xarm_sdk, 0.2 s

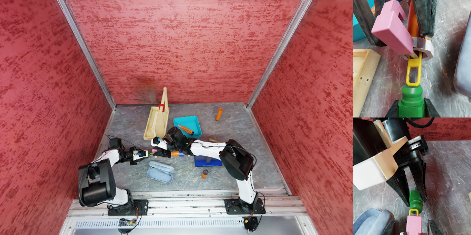R 266 176 118, -3 89 -46, 100 4 1, 36. L 269 242 66, 34 -75 -57, -91 -11 -39, 27. Camera -116 51 888, 64 0 -77, -1 -100 0
right.set_servo_cartesian([266.3, 176.0, 118.4, 179.0, -62.7, 93.3])
right.set_gripper_position(323)
left.set_servo_cartesian([269.0, 241.8, 66.5, -145.8, -46.3, -108.9])
left.set_gripper_position(248)

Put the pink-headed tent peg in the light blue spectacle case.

right.set_servo_cartesian([268.9, 180.1, 115.0, 178.4, -61.8, 92.9])
left.set_servo_cartesian([265.6, 250.2, 68.9, -144.8, -45.6, -107.7])
left.set_gripper_position(0)
